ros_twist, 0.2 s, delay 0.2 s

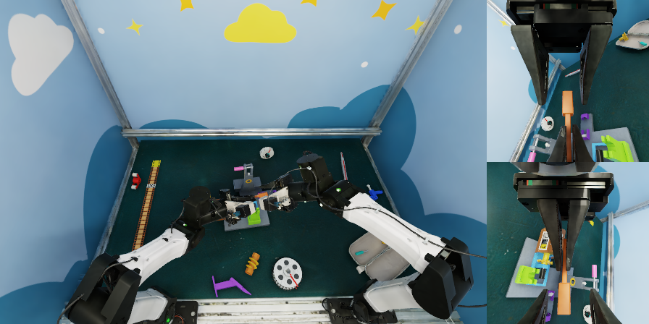R 292 -9 244, 28 78 -56, 71 22 67, 44. L 288 35 226, 43 -89 -15, -71 -22 -67, 5. Camera -112 78 906, 63 -3 -78, -2 -100 2

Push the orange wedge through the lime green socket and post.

right_twist: {linear: {x: -0.001, y: 0.001, z: 0.000}, angular: {x: 0.00, y: 0.00, z: 0.00}}
right_gripper: {position: 0.044}
left_twist: {linear: {x: 0.000, y: 0.000, z: 0.000}, angular: {x: 0.00, y: 0.00, z: 0.00}}
left_gripper: {position: 0.000}
